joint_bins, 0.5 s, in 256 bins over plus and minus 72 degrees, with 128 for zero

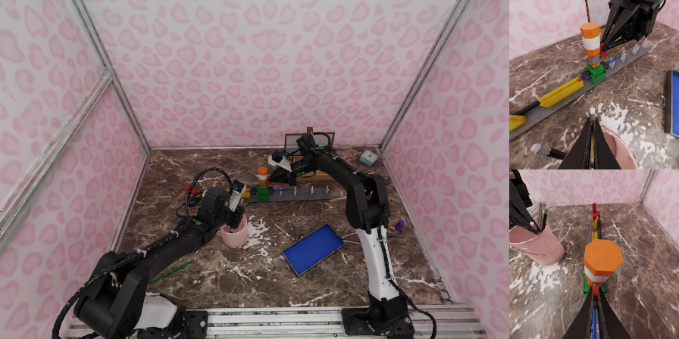R joints 18 138 117 -47 -55 -60, 466 -13 114, -4 86 -51, 100 1 -6, 8. L joints -27 79 40 1 5 4, 334 112 132, 65 -45 -61, -56 -83 0, 5. Camera -117 58 883, 63 0 -77, -1 -100 -1

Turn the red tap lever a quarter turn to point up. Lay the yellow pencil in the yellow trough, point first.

128 128 129 128 128 129 0 128 128 128 128 128 128 0
